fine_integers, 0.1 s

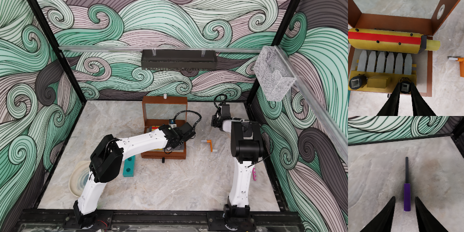R 539 -331 46, 69 -10 -72, -14 -99 0, 38. L 334 -50 105, 53 4 -85, 7 -100 0, 23. Camera -172 -52 900, 66 0 -75, 0 -100 1
53858,-33087,4552,28539,-2024,11592,3818,33424,-5024,10473,-29943,-1020,-8652,2275

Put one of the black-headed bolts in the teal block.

53875,-33087,4571,28519,-2048,11586,3826,33387,-4963,14604,-29970,-1034,-8661,0
